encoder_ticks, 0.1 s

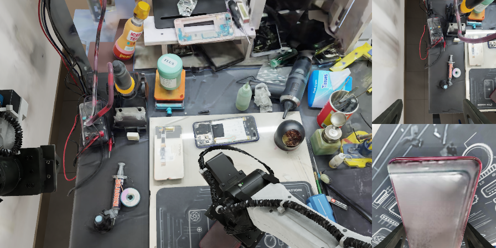R joints 32 92 51 -49 0 75, 214 -96 24, -1 0 -100, -69 -73 0, 72. L joints 10 74 89 -77 7 9, 279 257 282, 48 -4 -88, -2 -100 3, 77. Camera 61 17 811, 47 -2 -88, -5 -100 0
2408,3096,2629,1488,2044,2905,72,2162,2886,3059,1171,2126,2151,77

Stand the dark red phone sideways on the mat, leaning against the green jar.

2409,3115,2641,1489,2048,2905,31,2112,2792,2910,1349,2167,2075,76
